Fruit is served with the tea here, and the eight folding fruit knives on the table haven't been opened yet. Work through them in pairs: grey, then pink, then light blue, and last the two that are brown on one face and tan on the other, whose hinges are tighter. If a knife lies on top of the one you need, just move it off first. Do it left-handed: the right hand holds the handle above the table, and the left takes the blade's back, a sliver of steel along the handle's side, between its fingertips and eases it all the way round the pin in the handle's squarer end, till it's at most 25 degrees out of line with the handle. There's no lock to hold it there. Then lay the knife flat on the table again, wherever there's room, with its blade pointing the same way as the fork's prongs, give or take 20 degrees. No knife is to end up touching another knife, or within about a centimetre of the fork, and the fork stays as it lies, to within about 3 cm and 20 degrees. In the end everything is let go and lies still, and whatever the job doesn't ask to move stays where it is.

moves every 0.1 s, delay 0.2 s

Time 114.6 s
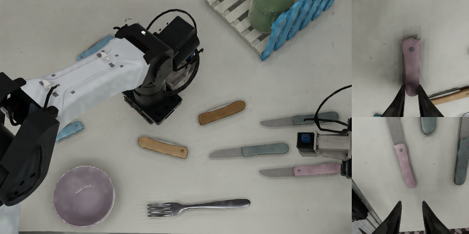C571 R577700297502600501514498599035 L486710325499600499573500431022

L505501498
L505501498
L505501498
L505500498
L505500498
L504500498
L504500499
L503500499
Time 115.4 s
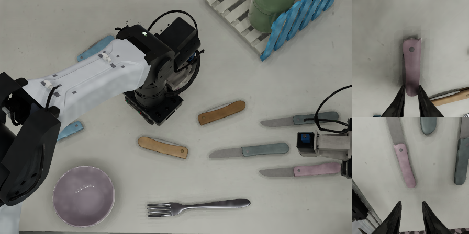C571 R577700297502600501514498599035 L486710324499600499572500431022

L503499499
L503500499
L503500499
L504499499
L503500499
L503500499
L503500499
L503499499
L503499499500501499515
L503499499500501499515
L503498499500501500513
L503498499
L503492499
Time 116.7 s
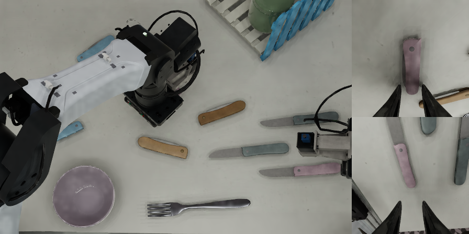C571 R577700297502600501514498599035 L487710324499600499572500431036

L503486500
L503472501
L503458502
R494498501500505501500 L503461501502496495500
R487496503500511501500 L500470497502492491500
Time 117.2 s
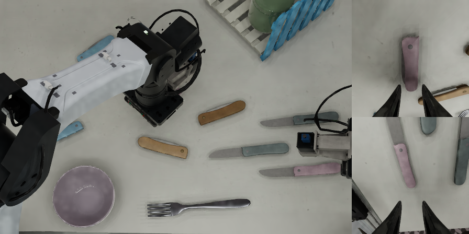C571 R577700297502600501514498599035 L487707324499600499572500431036

R477493505500519501500 L497476493502488487500
R470492507499524501500 L498478493503484483500
R466493507498529502500 L501477498504482480500
R464495507497532502500 L503476502505480478500
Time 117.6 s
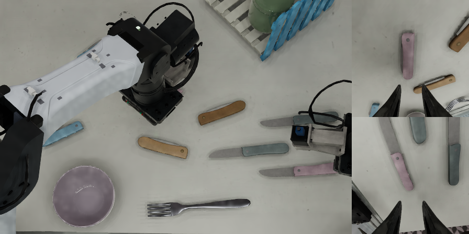C571 R571697299501600504524496597035 L486702320505600497577494437036

R461496507496534501500 L505475504505480476500
R459497508496535501500 L506475503505481475500
R458498509497535501500 L506474502505482475500
R458499508497535500500 L507473502505483475500
